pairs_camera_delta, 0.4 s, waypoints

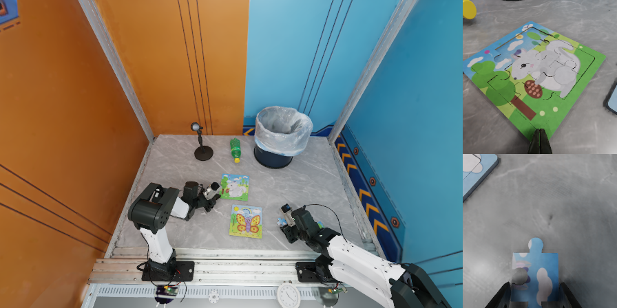R 249 331 870, -26 16 95, 88 -38 30, 42. L -64 215 964, 72 -5 70, 55 65 -52, 0. Camera 897, -1 -64 -77

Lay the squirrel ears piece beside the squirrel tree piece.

R: position x=+0 y=-4 z=-6 rotation rx=+2.0 ry=-0.9 rz=+0.7 grip=-6 | L: position x=-5 y=+14 z=+5 rotation rx=-3.4 ry=-1.8 rz=+0.3
